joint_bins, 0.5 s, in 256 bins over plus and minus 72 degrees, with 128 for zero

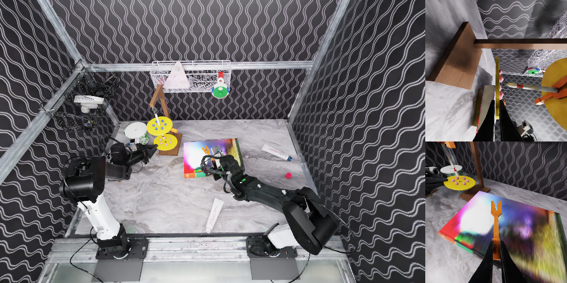R joints 38 80 36 15 8 4, 334 -78 141, 78 41 -47, 47 -88 1, 12. L joints 7 110 43 51 51 -79, 448 229 116, 70 -69 -18, 13 -12 98, 5. Camera -126 -70 867, 63 0 -78, -1 -100 -1

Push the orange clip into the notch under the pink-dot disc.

143 138 139 127 134 131 0 128 128 128 128 128 128 0
